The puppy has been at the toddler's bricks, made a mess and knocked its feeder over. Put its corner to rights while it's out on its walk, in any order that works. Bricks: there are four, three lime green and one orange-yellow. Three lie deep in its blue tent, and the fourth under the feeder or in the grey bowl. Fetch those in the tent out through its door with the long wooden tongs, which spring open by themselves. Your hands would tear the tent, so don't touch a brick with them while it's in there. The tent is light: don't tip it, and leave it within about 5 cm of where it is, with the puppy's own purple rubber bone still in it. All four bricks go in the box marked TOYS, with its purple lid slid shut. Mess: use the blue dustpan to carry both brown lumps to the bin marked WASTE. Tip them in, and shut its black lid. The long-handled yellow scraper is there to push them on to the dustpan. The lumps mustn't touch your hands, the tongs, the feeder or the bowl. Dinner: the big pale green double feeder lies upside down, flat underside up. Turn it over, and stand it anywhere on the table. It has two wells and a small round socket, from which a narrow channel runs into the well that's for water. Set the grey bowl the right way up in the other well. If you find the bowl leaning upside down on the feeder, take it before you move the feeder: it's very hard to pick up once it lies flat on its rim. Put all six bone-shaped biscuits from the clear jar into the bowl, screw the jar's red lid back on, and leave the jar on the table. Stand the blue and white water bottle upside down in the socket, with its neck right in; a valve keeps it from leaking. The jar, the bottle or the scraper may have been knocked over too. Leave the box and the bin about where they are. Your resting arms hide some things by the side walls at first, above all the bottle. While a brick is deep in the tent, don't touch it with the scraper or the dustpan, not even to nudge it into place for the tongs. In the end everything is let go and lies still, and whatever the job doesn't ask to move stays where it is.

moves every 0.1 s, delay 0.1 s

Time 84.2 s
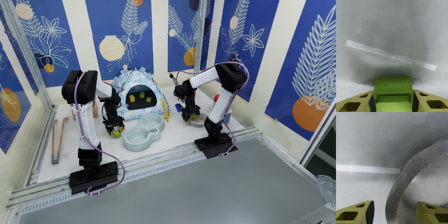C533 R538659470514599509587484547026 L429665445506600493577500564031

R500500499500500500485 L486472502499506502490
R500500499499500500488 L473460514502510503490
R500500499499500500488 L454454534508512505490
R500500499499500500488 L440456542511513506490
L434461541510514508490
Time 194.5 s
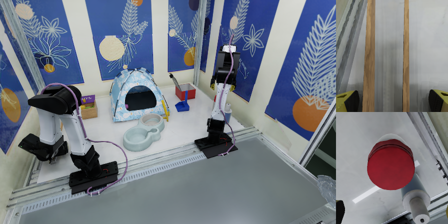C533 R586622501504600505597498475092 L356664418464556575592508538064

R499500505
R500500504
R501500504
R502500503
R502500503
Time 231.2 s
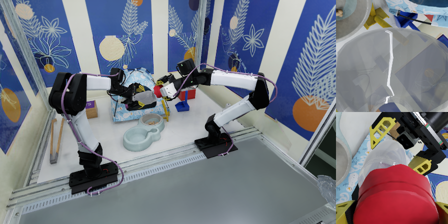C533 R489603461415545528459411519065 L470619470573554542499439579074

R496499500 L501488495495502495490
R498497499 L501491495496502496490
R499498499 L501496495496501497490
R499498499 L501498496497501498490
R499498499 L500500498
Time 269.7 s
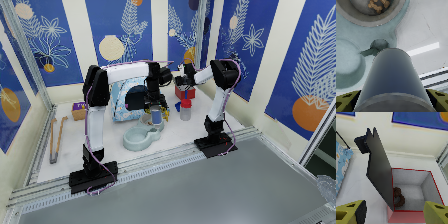C533 R525618538479534592594482528051 L487626441504599510600495507056

L492500493496500504490
L496499496
L498498498
L501498501
L502497502
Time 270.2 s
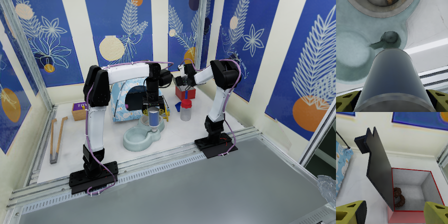C533 R525618538479534592594482528051 L484627438499600505600501507056

L502497502
L502497502
L502497502
L502498501
L501498501
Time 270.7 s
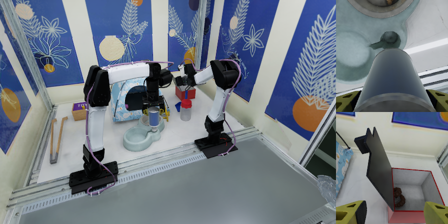C533 R525618538479534592594482528051 L484627438499600506600501507056

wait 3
L500500502
L500501504501501499490
L499502507
L498504511
L497505513
L498506513
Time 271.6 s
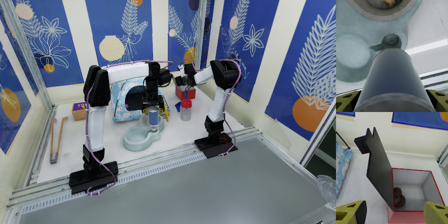C533 R525618538479534592594483528051 L483626440499600506600501508056

L500506512
L502506511
L503505510
L504505509
L505504508
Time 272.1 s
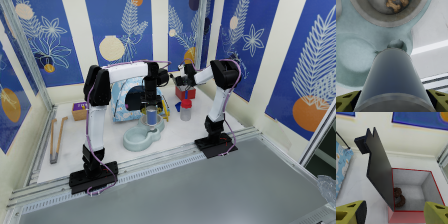C533 R525618538479534592594483528051 L481627442498600505600502508056

L506504507
L506504506
L506504506
L506503506
L505503505
L503503504
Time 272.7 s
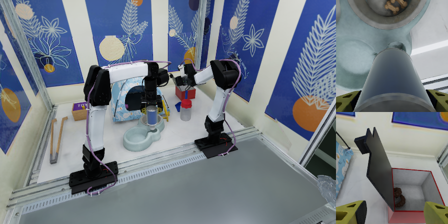C533 R525618538479534592594483528051 L481628443499600506600501507056

L501502502
hold
L499501498
L499501498
L499501497
L499501497
L499501497
L499501498
L499501498
L499501498
hold
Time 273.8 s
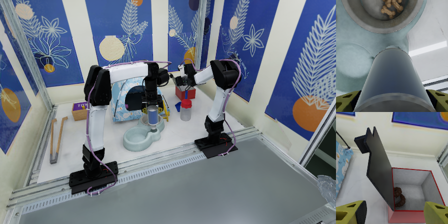C533 R525618538479534592594482528051 L482628444500600507600499507056

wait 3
L501500501
L502502501
L502504501501499499490
L502507501
L502509502
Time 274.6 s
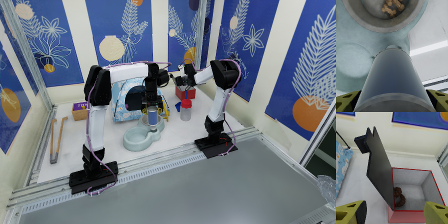C533 R525618538479534592594482528051 L482630444499600506600500507056

L503507502
L503506503
L503506502
L503506502
L503505502
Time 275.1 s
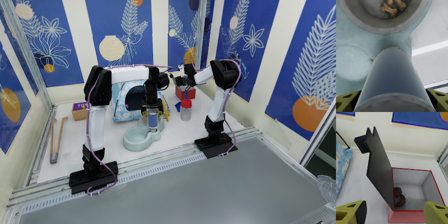C533 R525618538479534592594482528051 L482634444499600506600501507056

L503505502
L503505502
L502505502
L502505502
L502506502
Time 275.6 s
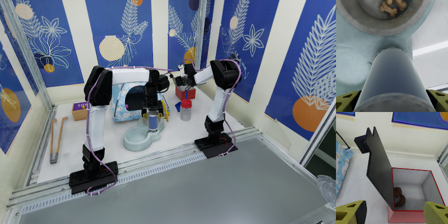C533 R525618538479534592594482528051 L482637444499600506600500507056

L502506501
L502506501
L502505502
L502504502
L502505502
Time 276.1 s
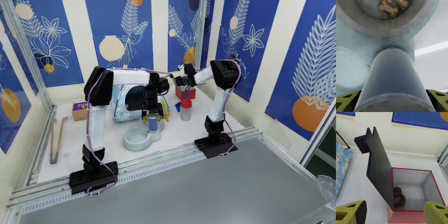C533 R525618538479534592594482528051 L482640443499600506600501507056

L502505502
L502504502
L501505501
L500500500500500500490
hold
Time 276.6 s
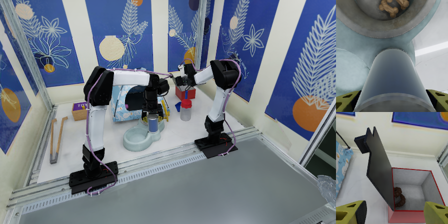C533 R525618538479534592594482528051 L482641443499600506600500507056

hold
hold
R497501505502498496500 L501500501500500500528
R493501510504496492500 L501500501500500500528
R486507520506493487500 L501500501500500500521
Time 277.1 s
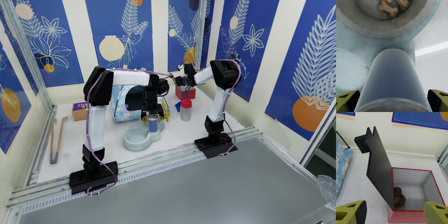C533 R524619539479535592594481528051 L482641443499600506600500507072

R479510527508491483500
R477511529508490484500
R477510527507490487500
R487501523504495499500 L498493497499500501500
R495495519501499511500 L495486493497500503500
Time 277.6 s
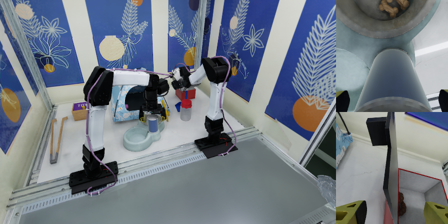C533 R518628548478538590586465536051 L482641444500600506600500507082

R506489515499504520500 L493471491497499503500
R514489513497507526500 L490461487496499505500
R520491513496509526482 L490458488499499505500
R519491512496508525482 L489460490501499505500
R517491511496508527480 L487468492506498506500
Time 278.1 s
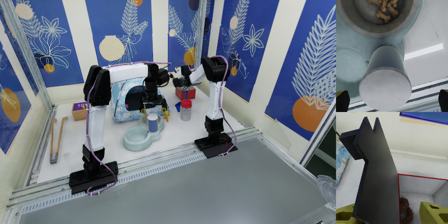C533 R520627552476537589593484532039 L484628445503599510600496507082

R518491510496508528489 L487471494512498506500
R522493512494510532494 L486473494517498506500
R525494513494512535500 L485469496521498504500
R527496514494512536500 L483470496522498503500
R526499514494512536500 L483476497521498503500
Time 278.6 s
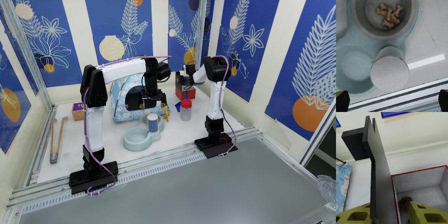C533 R527627555475537589596519520024 L482618444499597523600499507082

R526502514494512535500 L487483499518498503500
R524505514494511534500 L490487500516498502500
R523507513495510533500 L493490500512499501500
R523509512496510531500 L493492499510499501500
R522511511496510530500 L494492500508499500500
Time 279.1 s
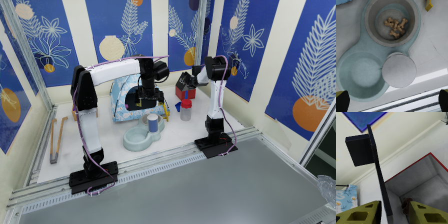C533 R536629558475536590585552503024 L479614442497593536600501506082

R520514509496509529500 L495493500506499500500
R518518507496508527500 L495494500505498500500
R517521505495508525500 L495494500505499500500
R514521502496506521500 L495494500505499500500
R512520500496505517500 L496495500505499500500
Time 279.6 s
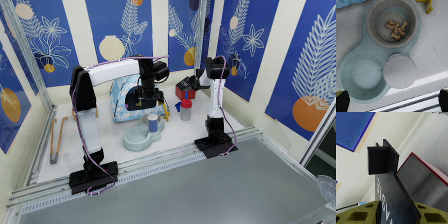C533 R543635563475534591562578487024 L479614442497592539600501506082

R510517498497503511500 L497496500503499499500
R508515497498502507500
R507512494499501504500
R507510492
R509510486
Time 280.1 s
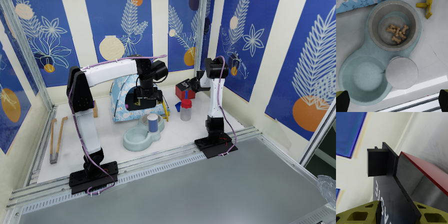C533 R545639563475535591552583482024 L478612442497590543600500507082

R510509482
R511508478
R512508475
R511506475
R510504477
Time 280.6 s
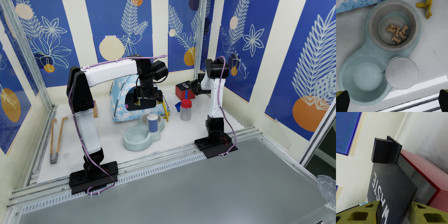C533 R546642559475535590551584482024 L478612442497590543600500507082

R509501481
R509497484
R509491488504500501500
R508488491505500501500
R507487493505500501500
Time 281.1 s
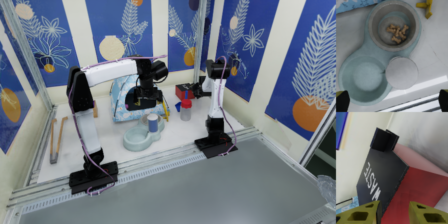C533 R548646553475538589551583478024 L478612442497590543600500507082

R506488494505500500500
R506489494504500500500
R506489494504500500500
R506490495504500500500
R505491496504500500500
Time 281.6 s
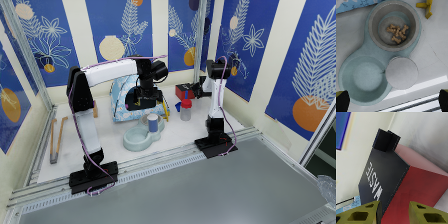C533 R548645552475537589551584479024 L478612442497590543600500507082

R503494499
R500497499
hold
hold
hold
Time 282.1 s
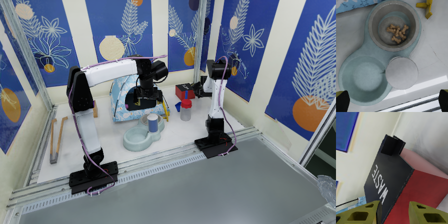C533 R549642552475534591550585482024 L478612442497590543600500507082

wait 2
R501499496497500500505
R501497492495500500505
R502484488494500500515
R503477485493500500513
R504475487494500500515
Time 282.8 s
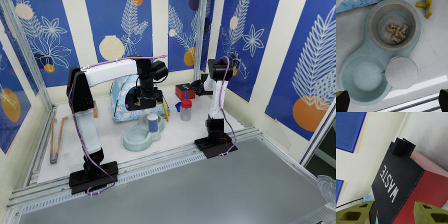C533 R549636550475533591551585483036 L478612442497590543600500507082

R504477490495500500508
R503485496496500500507
R502488500497500500500
R501492503
R501494504
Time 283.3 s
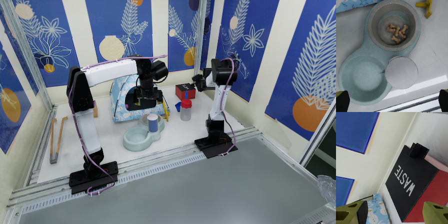C533 R550627546475533591551585483049 L478612442497590543600500507082

R501496504
R501496504
R501495505
R501494505
R501495504
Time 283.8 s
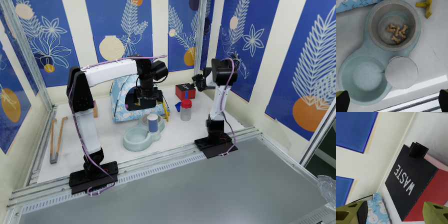C533 R550627546475534590551584482049 L478612442497590543600500507082

R501499502
hold
hold
hold
hold
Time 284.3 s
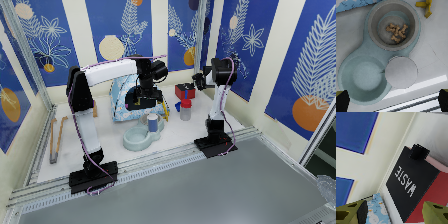C533 R551626547475535590551584481049 L478612442497590543600500507082

hold
hold
hold
hold
hold
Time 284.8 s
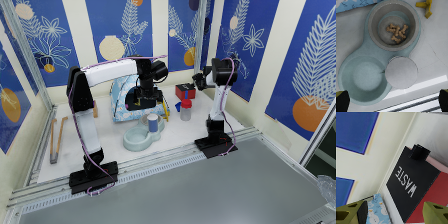C533 R551626547475535590551584482049 L478612442497590543600500507082

hold
hold
hold
hold
hold
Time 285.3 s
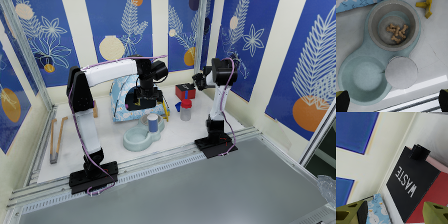C533 R551626547475535590551584482049 L478612442497590543600500507082

hold
hold
hold
hold
hold
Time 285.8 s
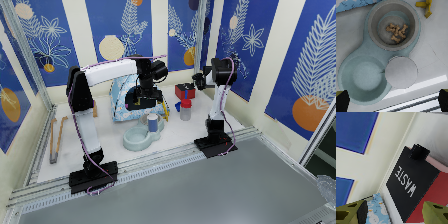C533 R551626547475535590551584482049 L478612442497590543600500507082

done
